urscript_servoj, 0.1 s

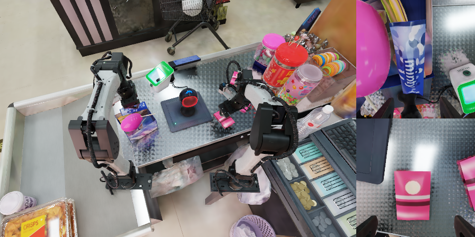R joints -4 94 64 -49 -8 -35, 329 -229 79, 20 13 -97, 53 -85 -1, 89. L joints 1 89 85 -76 8 -108, 306 213 173, 17 -13 -98, 94 33 12, 53. Camera -162 14 845, 50 1 -87, 1 -100 0
servoj([-0.0689, 1.6446, 1.1164, -0.8477, -0.1472, -0.6100]) # right
rq_move(15) # right
servoj([0.0179, 1.5506, 1.4757, -1.3204, 0.1310, -1.8909]) # left
rq_move(112) # left

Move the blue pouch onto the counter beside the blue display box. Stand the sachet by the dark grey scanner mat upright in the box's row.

servoj([0.0178, 1.5658, 1.4926, -1.3350, 0.1283, -1.8910]) # left
rq_move(114) # left
